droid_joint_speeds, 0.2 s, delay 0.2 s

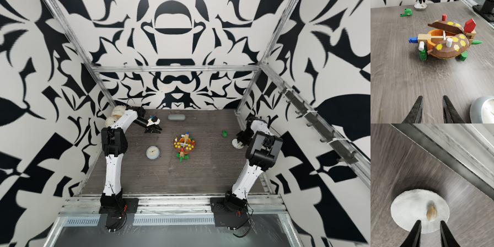R joints -25 121 93 -63 0 31, 364 -473 42, 0 0 -100, -83 -56 0, 24. L joints -6 141 127 -85 58 104, 429 118 120, -20 -83 -52, -97 22 1, 24. Camera -54 -57 801, 63 -1 -78, -1 -100 1

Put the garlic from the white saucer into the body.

[0.00, 0.03, -0.06, 0.10, 0.00, 0.00, 0.72, 0.00, 0.00, 0.00, 0.00, 0.00, 0.00, 0.74]
